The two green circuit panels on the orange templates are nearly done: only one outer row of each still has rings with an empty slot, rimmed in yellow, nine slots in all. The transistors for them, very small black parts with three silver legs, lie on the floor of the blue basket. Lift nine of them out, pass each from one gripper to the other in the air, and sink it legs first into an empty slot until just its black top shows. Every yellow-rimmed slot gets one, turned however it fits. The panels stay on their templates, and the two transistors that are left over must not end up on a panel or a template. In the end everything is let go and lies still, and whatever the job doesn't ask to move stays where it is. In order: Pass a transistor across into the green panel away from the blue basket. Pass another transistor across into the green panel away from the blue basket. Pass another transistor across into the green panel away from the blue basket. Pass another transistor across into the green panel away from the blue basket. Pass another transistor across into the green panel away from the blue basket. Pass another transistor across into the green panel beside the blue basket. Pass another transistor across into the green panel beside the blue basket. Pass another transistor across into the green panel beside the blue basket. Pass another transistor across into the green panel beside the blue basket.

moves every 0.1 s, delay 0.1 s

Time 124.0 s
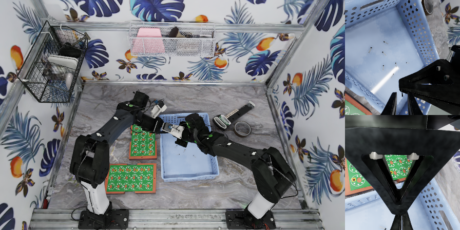C556 R500714370433559546531466589002 L498710367573568498560434456015

L501498502
L501498502
L501498501
L501498501
L501498501
L500498501
L500498502
L500499502
L500499502
L500498501
hold
hold
L500498501
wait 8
L500500501501500500495
L501501500500500500495
L501501500500500500494
L500501499500500500495
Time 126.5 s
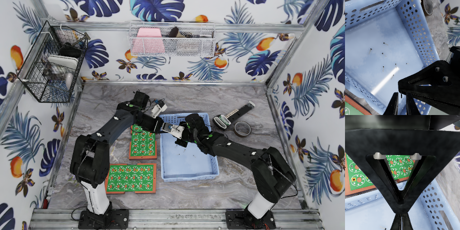C556 R500714370433559546531466589002 L498710367574568498560434455009

L500501499500500500495
L500502499499500500495
hold
hold
hold
L501501499499500500506
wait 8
R500500500500500500528
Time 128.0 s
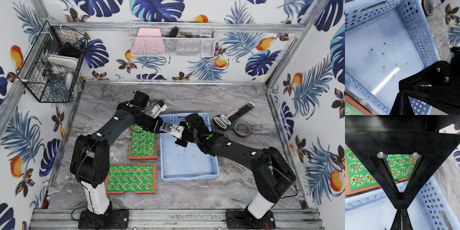C556 R500714370433559546531466589002 L498710367573568499560434455002

R500500500500500500528
R500500500500500500517
hold
L498500501
L498500501
L498500501
L498500501
L498500501
L498500501
L498500501
hold
R504496498500500500495 L494496500
R508493495500500500495 L490492500
